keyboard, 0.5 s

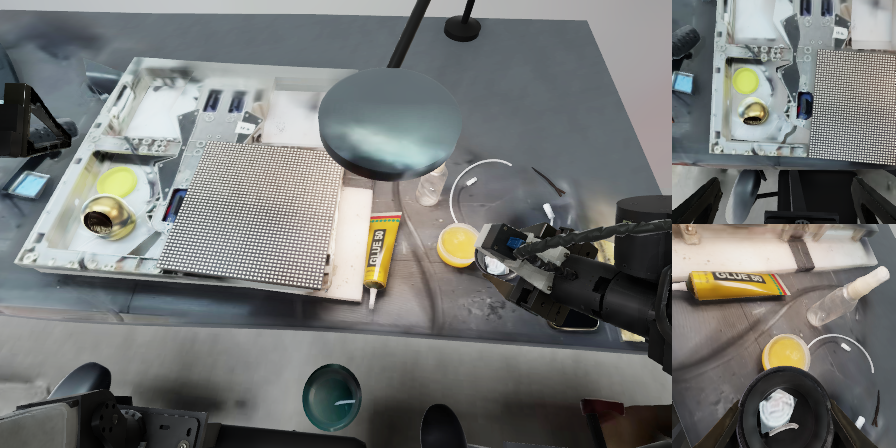R 212 444 192, -40 69 60, 47 -41 78, 59. L -333 263 251, 2 89 45, 100 1 -5, 93. Camera 566, -2 87 48, 100 3 0

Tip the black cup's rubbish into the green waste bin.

R> a36 f16 s36 i1 l4 x11
